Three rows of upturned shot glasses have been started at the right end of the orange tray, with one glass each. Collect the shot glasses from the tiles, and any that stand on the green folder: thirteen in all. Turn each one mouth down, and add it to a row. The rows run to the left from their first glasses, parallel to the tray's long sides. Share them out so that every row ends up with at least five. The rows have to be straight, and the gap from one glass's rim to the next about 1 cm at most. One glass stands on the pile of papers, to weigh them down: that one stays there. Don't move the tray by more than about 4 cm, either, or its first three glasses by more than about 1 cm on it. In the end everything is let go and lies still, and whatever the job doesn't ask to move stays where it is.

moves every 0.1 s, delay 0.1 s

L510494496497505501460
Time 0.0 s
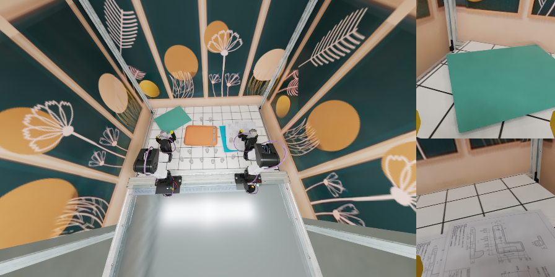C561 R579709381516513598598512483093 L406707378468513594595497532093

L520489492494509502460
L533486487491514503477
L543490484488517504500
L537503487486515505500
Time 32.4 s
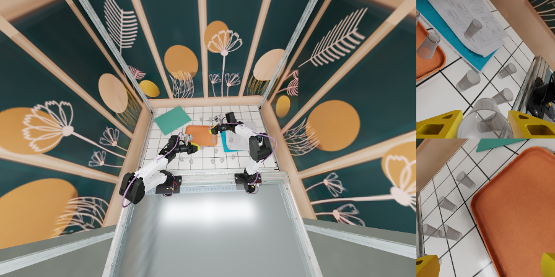C561 R501697377411544511537556574070 L479695340589536529546439435032

R495444476504507532500 L503462517497498472490
R495444475504507532500 L502460518498498472490
R493443472505507532500 L502457520499497472490
R494442471505507532500 L502456521499497472490
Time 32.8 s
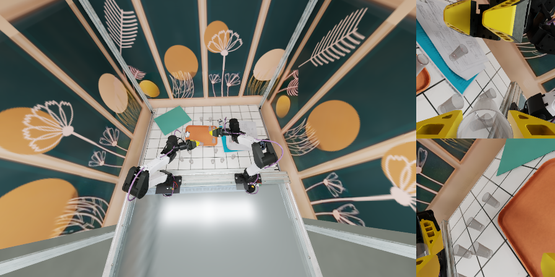C561 R502692369404521519528573562070 L479690347593515533531423445032

R496441472505509532500 L505456519500497472490
R498441472505511532500 L507457518500497472490
R496444476506512530500 L509461514501496474490
R496447480506512529500 L511464511501494475490
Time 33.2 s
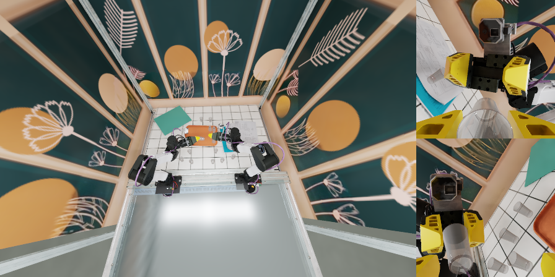C561 R498687359403501525515583554070 L481685354593496535515414451032

R493453489508508522500 L509467505503495481490
R493462496508505517500 L503471504503495486490
R494472500508503511500 L498475504504495490490
R493478501507502508500 L499481504503496493490
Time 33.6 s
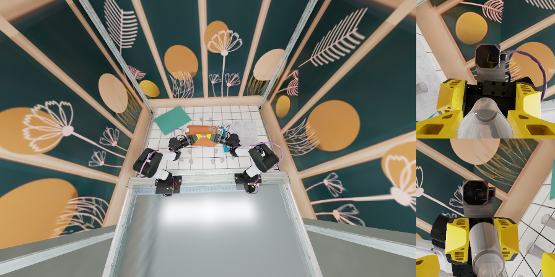C561 R495681355405488529505585552070 L484681355591484537504412452032

R492476500508501507500 L500486503502497495490
R492474500509500508500 L500488503502498496490
R494476500509501507500 L501490502502498496490
R494477500509501507500 L501492502502499497490
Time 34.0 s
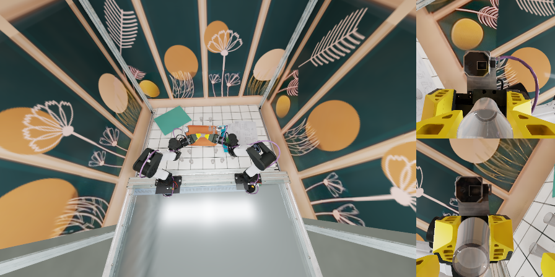C561 R492682355405488528504586551070 L483678356590481539502413451032

R493476499509500507500 L501494502
R493476500509500507500 L501497502
R496476500509501507500 L501498502
R499476500509501507500 L501499502
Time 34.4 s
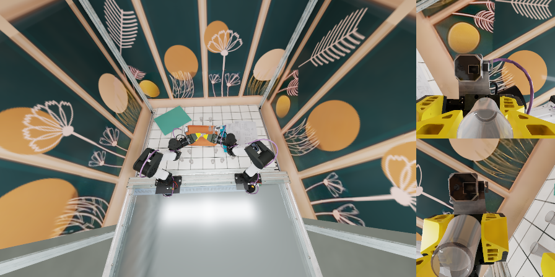C561 R489682355404488527504586551070 L483677356589478540501413451031

R501475499509502507500
R501475500509502507500
R501475499509502507500
R501475499509502507500
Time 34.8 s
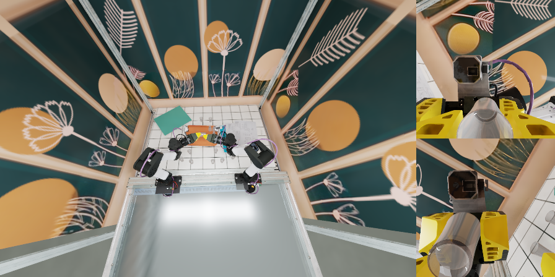C561 R489682355404488527503586551070 L484677357589478540501413450031

R501477499509502506500
R502480499507501505500
R502485499505501504500
R502490499504500503500
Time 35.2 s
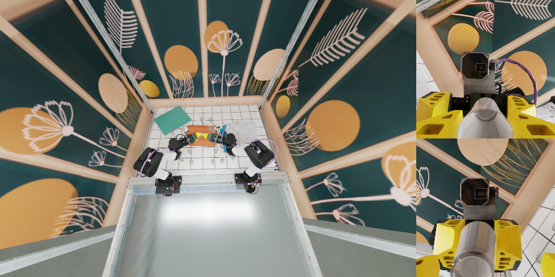C561 R489679355405483527501584555070 L484677357589478540501413450031

R501493499
R501496499
hold
hold
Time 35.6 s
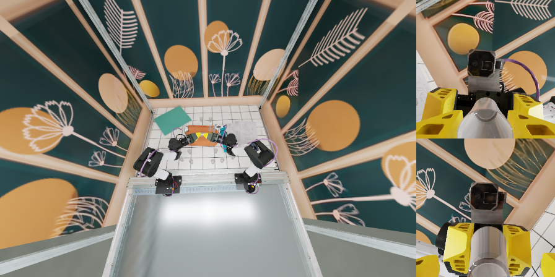C561 R489676355406480527499582557070 L484677357589478540501413450031

hold
R500500499500500499460
R500500499500500499460
R500501499499500499460
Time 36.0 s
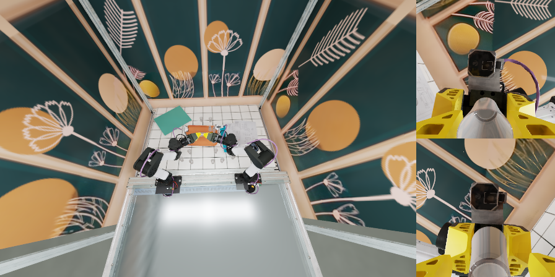C561 R489676355406480527499582557052 L484677357589478540501413450031

R500503500499500499480
R499504500499500499487 L500502500
R499504500499500499487 L500502500
R500504500499500499487
R500504500
R499504500
R499504500
R500504500
R500504500
R499503500
R500503500
R500503500
R500503500
R500503500
R500503500
R500503500
R500503500
R500503500
R500503500
R500503500
R500503500
R500503500
R500502500
R500502500
R500502500
R500502500
R500502500
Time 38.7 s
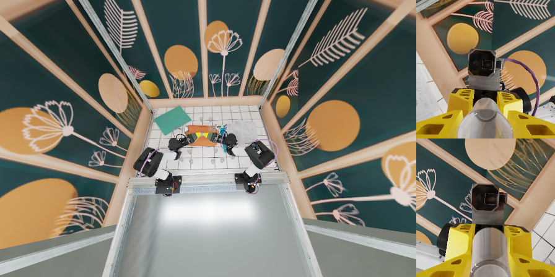C561 R489676355406480527499582557025 L484676356589478539500413450031

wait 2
L500500499500500500521
L500500499500500500521
L499499499500500500516
R500496499 L499496498
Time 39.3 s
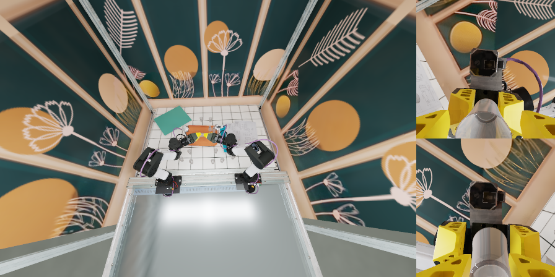C561 R489677355406482528500583556025 L484678357589480540502412452051

R500495499 L499494498503500499500
R500495499 L499494498503500499500
R505496500504498496490 L491496497503500504500
R510497501506496491490 L484498496504500509500
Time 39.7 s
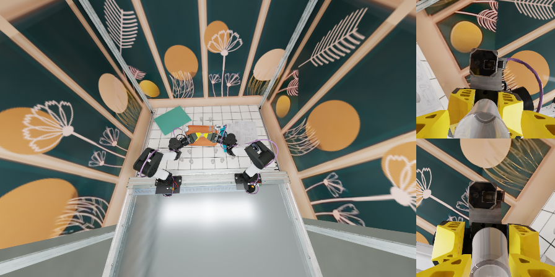C561 R489678355405482527501583556025 L484677357589480540502412452051

R514501503509494485490 L478504491503500516500
R517504508511494480490 L476512487503500521500
R514511512511494476490 L478521483501500525500
R509514509511491475490 L482533480497502527500
